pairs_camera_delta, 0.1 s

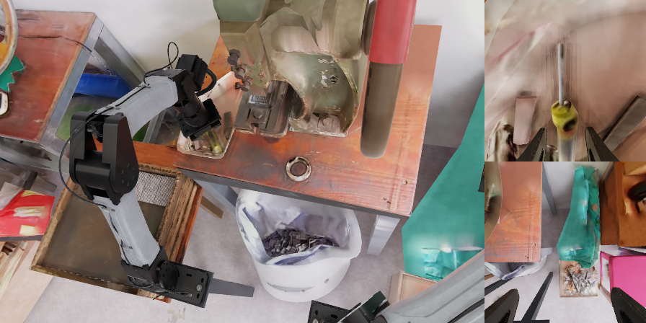R 387 9 498, 36 -11 93, 93 16 -34, 92. L -88 -77 998, 25 36 90, 87 -48 -6, 39. Camera 870, -25 -35 -90

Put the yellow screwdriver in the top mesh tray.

R: position x=+0 y=+0 z=+0 rotation rx=+0.0 ry=+0.0 rz=+0.0 | L: position x=+5 y=+5 z=+3 rotation rx=-0.6 ry=+0.6 rz=+1.6 grip=-39
